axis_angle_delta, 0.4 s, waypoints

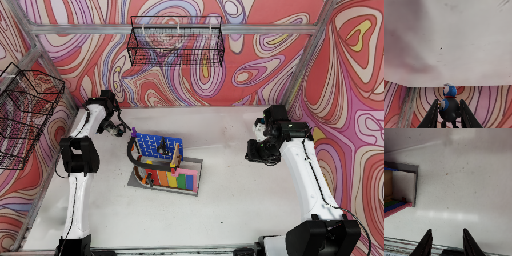R 281 -277 220, 29 18 -94, -2 -98 -19, 35. L 549 400 63, 17 57 -80, -97 23 -4, 25. Camera -120 -59 872, 64 -1 -77, -1 -100 0

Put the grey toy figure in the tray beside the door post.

right position: 0.0 0.0 0.0; rotation: 0.02 0.03 1.00 0.6; gripper: 3.6
left position: -2.3 -2.7 3.1; rotation: -0.55 -0.44 0.71 21.6; gripper: 2.0
